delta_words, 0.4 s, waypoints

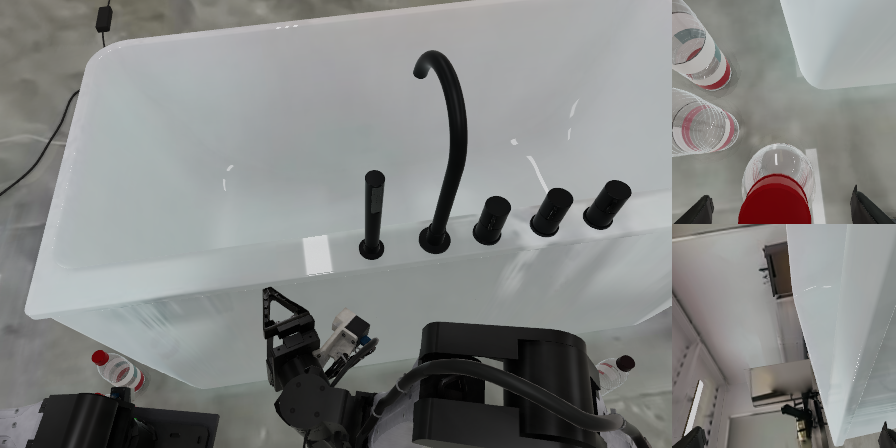R -114 627 274, -45 10 89, -9 98 -15, 91. L -468 1076 215, -2 81 59, 100 0 4, 73. Camera 1285, -3 83 56, 100 4 0

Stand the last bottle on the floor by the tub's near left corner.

R right 0 open 1 L left 2 up 17 near 5 tipaway 0 open 1
